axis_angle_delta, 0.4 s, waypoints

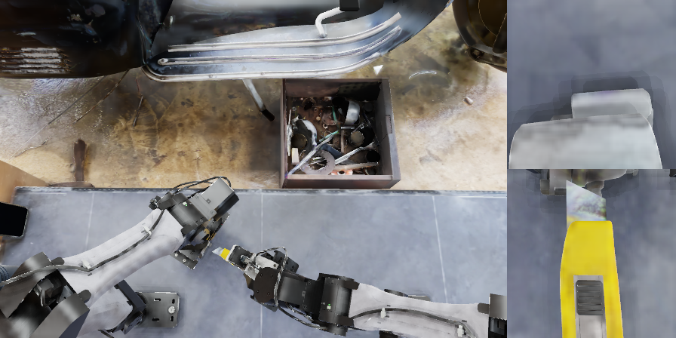R 84 11 54, 29 58 -76, 88 -48 -3, 28. L 157 127 20, 1 2 -100, 84 -54 0, 91. Camera 50 -4 881, 30 2 -96, 1 -100 -1

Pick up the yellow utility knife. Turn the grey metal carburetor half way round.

right position: -0.1 -1.0 3.0; rotation: -0.98 -0.07 -0.18 3.5; gripper: 0.0
left position: 0.7 2.5 9.0; rotation: -0.29 -0.30 0.91 3.4; gripper: 9.2
